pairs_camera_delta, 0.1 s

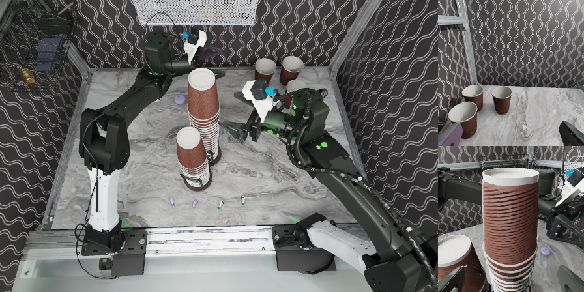R 30 -92 580, -89 -32 31, 43 -80 41, 89. L 3 -258 713, 100 -6 4, 7 89 -45, 89. Camera 830, 0 -43 -90

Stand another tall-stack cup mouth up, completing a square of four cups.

R: position x=-1 y=-7 z=-20 rotation rx=+2.0 ry=-1.2 rz=+1.1 grip=+1 | L: position x=+0 y=+0 z=+0 grip=+1
